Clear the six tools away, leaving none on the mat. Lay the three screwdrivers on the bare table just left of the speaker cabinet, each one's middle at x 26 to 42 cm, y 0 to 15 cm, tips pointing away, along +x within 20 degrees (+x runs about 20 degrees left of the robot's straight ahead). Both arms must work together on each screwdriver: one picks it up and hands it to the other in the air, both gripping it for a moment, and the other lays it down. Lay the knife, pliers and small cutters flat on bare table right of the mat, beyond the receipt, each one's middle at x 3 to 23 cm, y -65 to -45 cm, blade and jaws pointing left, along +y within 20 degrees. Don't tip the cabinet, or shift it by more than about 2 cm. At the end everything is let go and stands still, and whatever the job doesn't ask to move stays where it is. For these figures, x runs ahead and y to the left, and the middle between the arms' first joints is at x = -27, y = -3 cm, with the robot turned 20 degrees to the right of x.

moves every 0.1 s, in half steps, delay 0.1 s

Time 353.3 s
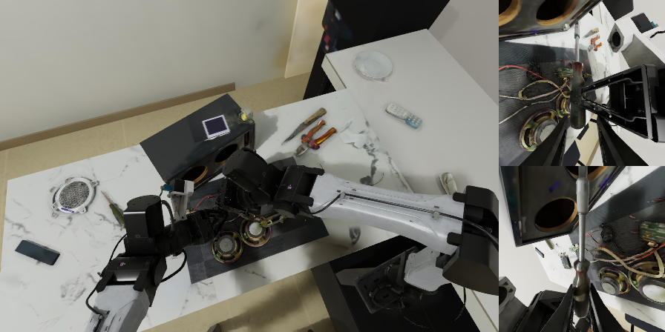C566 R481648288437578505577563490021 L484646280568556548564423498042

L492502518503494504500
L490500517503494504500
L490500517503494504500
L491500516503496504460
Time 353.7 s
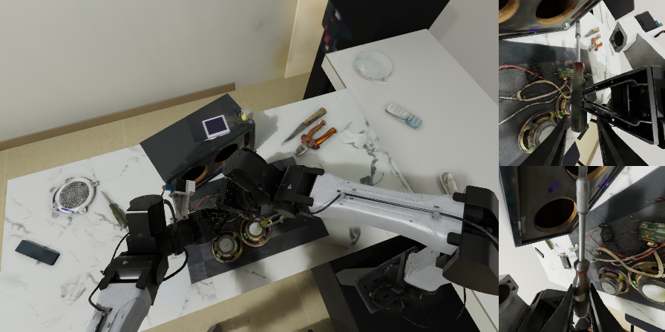C566 R481648288437578506577563490021 L484647280568556548564423499042

L491500516503496504460
L496496511502498501480
L497492510503498499482
L498492508503498499482
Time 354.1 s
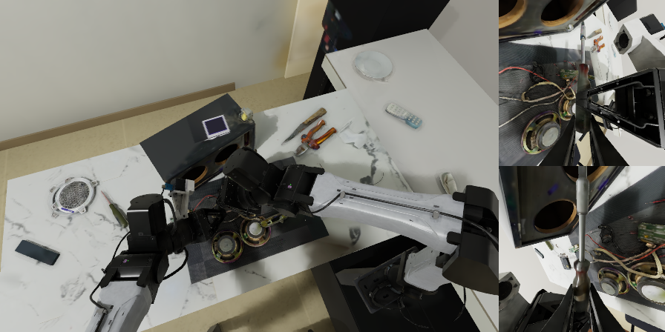C566 R481648289437578506577563490021 L483648281566557549565424500019

R497500496 L498492508504500500482
L499492506
L499492506
R498500495 L500492504
R498500495 L500492504
R498500495 L500492504
R498500495 L500492504
R498500495 L502492505
R500500496 L502494505
R500500496 L501494503
R498500495 L500494504
R500500496 L501494503
R500500496 L501494503
R498500495 L501494503
R500500496 L501494503
R500502496 L501494503
R500502496 L501494503
R500502496 L501494503
R500502496 L502494501
R500502496 L502494501
R500502496 L502496501
R500502496 L501496503
R500502496 L501496503
R500500496 L502496501
R500502496 L502496501
R500502496500498500526 L502496501
R500502496500498500526 L502496501
R500502496500498500521
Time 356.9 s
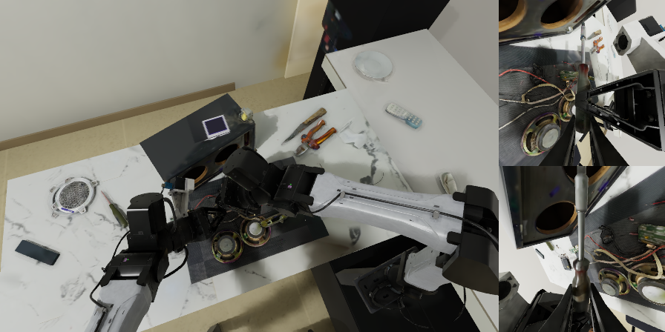C566 R481649289438578507578562489045 L482646283566555551565424498019

R497498498 L504506493
R497498498 L504506493
R497498498 L504506493
R514478496 L504506493
R531458494 L504506493
R557450497508488502500 L496506479493494508490
R579446503515478502500 L483510465490484517490
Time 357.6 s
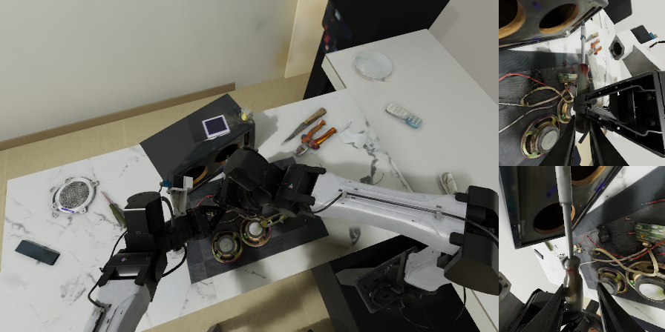C566 R483646288438578506578562490045 L483646283567554550564423497019

R584468513523466499500 L461514442484472528490
R580494524530462496500 L447528418478462536490
R579522535534460492500 L437550399467456539490
R575526546538462494500 L433572385457454540490
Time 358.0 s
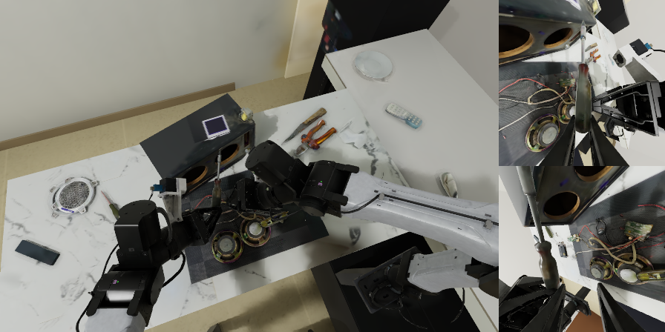C566 R493644285438578498578562509045 L479636279554556563573431499019

R572510552543460501500 L431588381450452541490
R550490546537472504500 L443594402450462532490
R548488545538472505500 L439594400449462534490
R550492546541468504500 L428596403450460536490
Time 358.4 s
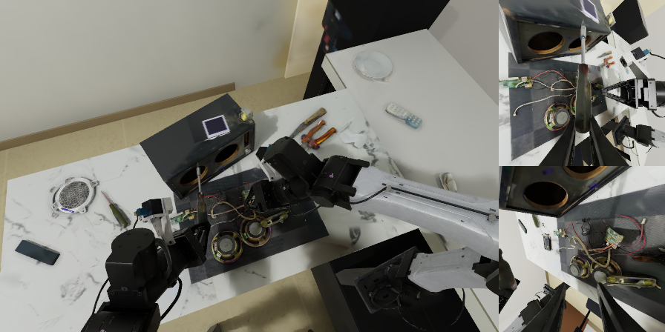C566 R501648288439579495574560530045 L474636271535565568580441515019

R562504548542464503500 L416594396450456541490
R567508553544462504500 L399588410451452543490
R568510551546460503500 L390590423450450545490
R566512546545460502500 L381592438450452545490
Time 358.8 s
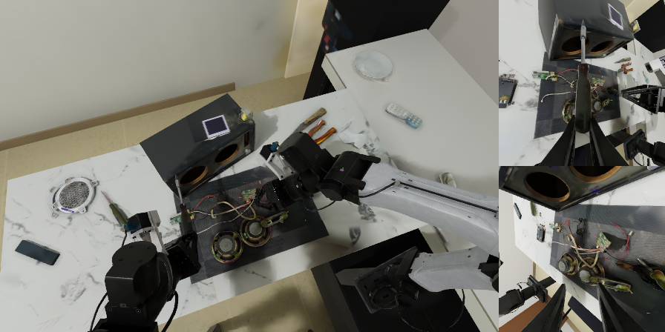C566 R510652291439579493564554554045 L463640265510574566582457536019

R563512544545460502500 L378584453451452546490
R549506539537470503500 L395574458456462537490
R547508535535474503500 L402570471458466534490
R547508535533476502500 L404570479460470530490
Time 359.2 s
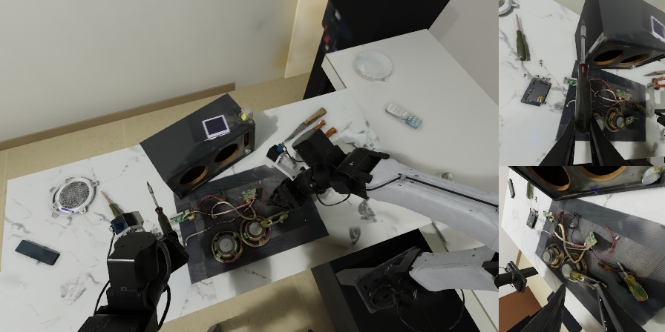C566 R517655292440580492553547570045 L451644268489579561580471552019

R549510539533474502500 L399574492460470530490
R538502539529482502500 L420566479465476526490
R538504535529482502494 L429562488469482524490
R542510532528480499494 L434558500470484520490
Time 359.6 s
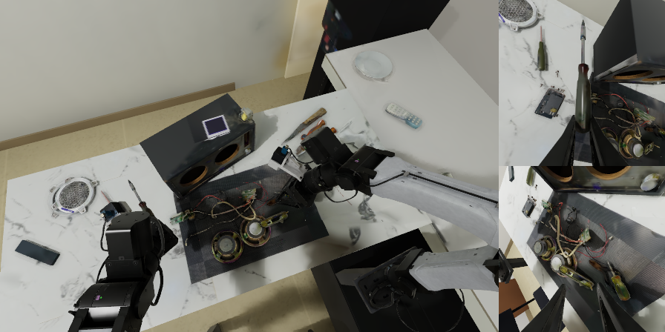C566 R520657295440579492545542579043 L443648273479581555577479561019

R550518534530478500500 L425564515470484520490
R542510535525484500500 L436562499470486517490
R544514531526484498500 L440564496470488517490
R543514531526482498500 L440564501470488517490
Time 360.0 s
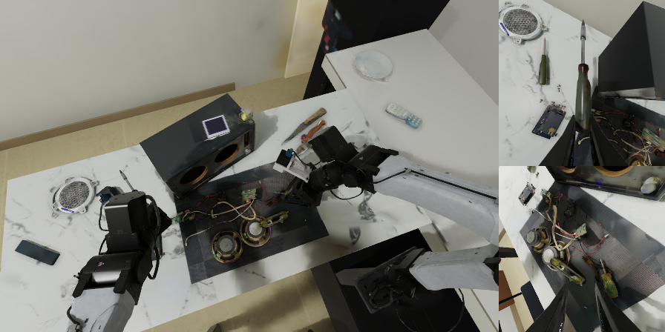C566 R524659296440580492535535587040 L436651283473580553574482565019

R549522532526480498500 L434568516470488517490
R544516531523484499500 L443568496469488515490
R537514528522486498500 L444568494469488515490
R533516523518488496500 L442568497469488515490
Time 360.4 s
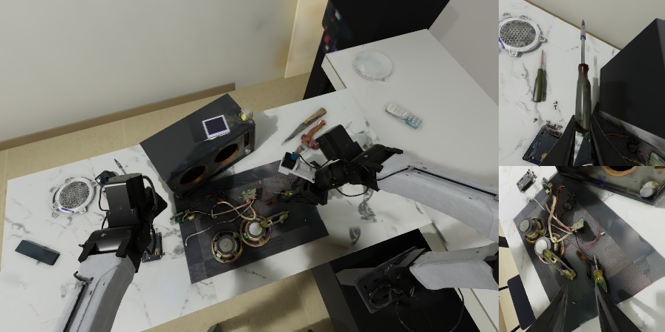C566 R529662298440580492525527593040 L429654294468579552573485567019

R535518524518490496500 L436572512469488515490
R532516525514494496500 L444570494467488514490
R529514523509498496500 L447582484465488513490
R523510520506502497500 L452588480465488513490
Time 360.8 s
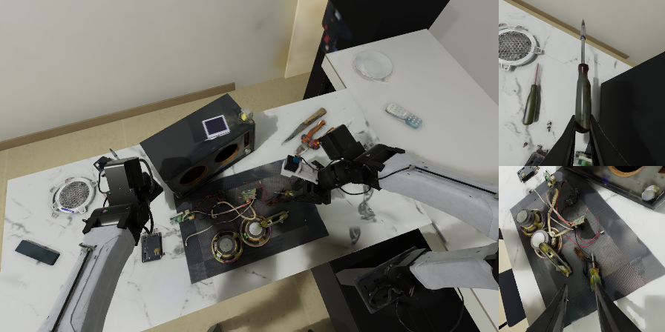C566 R530663298441580492520523595040 L424657303465578551571487569019

R522510519506504497500 L450594483465488513490
R522508519505506496500 L458586468465490510490
R522508519505506496500 L468584450466492508490
R520506518505506496500 L476580441468492508490
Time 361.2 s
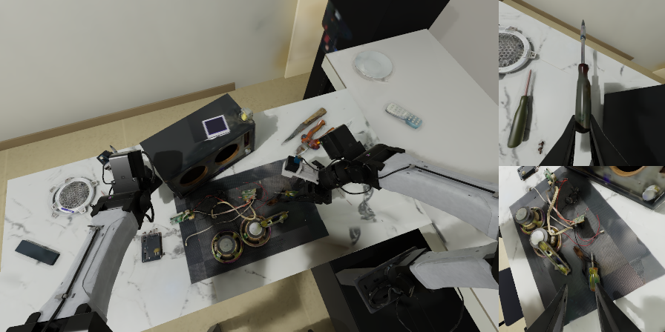C566 R531663299441580493520523595040 L421663308463578550570489570019

R514506512504504497500 L479584438468492508490
R508506507 L480594434467492507490
R503502506 L482600426464492507490
R502500505 L483594424462492506490
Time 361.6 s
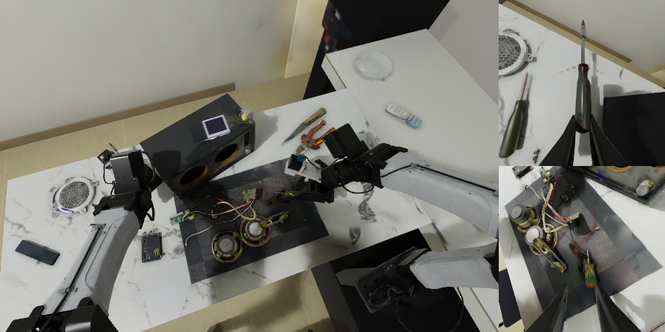C566 R533664300441581494521522595040 L420665310462577552570488570019

R500498504 L483588424462492506490
L485586425464492507490
L485590423465492506490
L486596422462492506490
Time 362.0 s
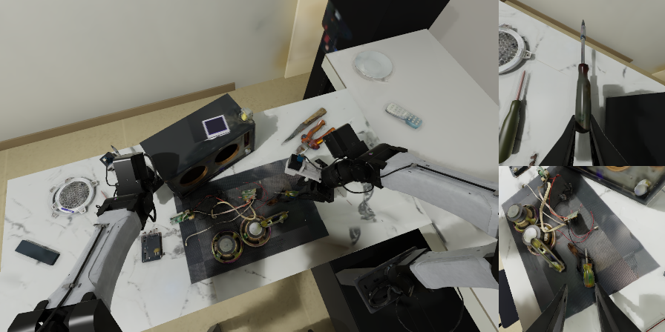C566 R533664300442581495522521595040 L420667310462576552570488570019

L486590422462492506490
L485582423463492505490
L487576424463494505490
L487574424463494505490
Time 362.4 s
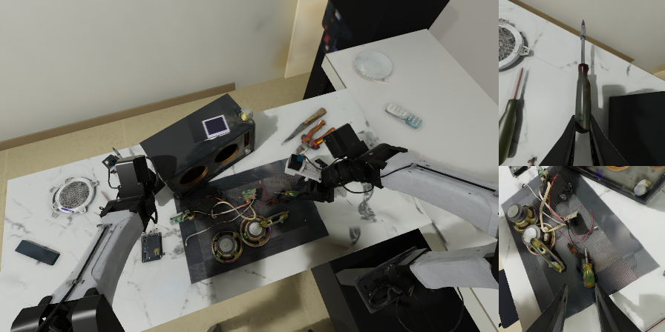C566 R533664300442581495522521595040 L420669309461576552570488570019

L487574424463494505490
L488574422463494505490
L487568429464494503490
L488550443471494502490
